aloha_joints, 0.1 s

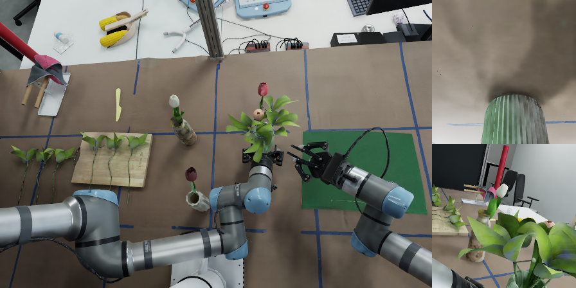R joints 33 -95 100 14 86 7, 436 -302 246, 56 77 -30, 82 -50 27, 22. L joints -14 -165 -40 -125 -49 109, 514 -215 69, 78 -8 -62, 10 100 -1, 88. Camera 166 -193 1093, 33 15 -93, 3 -99 -15
[-0.237, -2.882, -0.701, -2.188, -0.859, 1.908, 1.00, 0.571, -1.662, 1.738, 0.248, 1.498, 0.128, 0.25]

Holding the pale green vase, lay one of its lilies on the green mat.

[-0.234, -2.947, -0.494, -2.386, -0.737, 1.950, 1.00, 0.387, -1.692, 1.845, 0.107, 1.160, 0.167, 0.24]
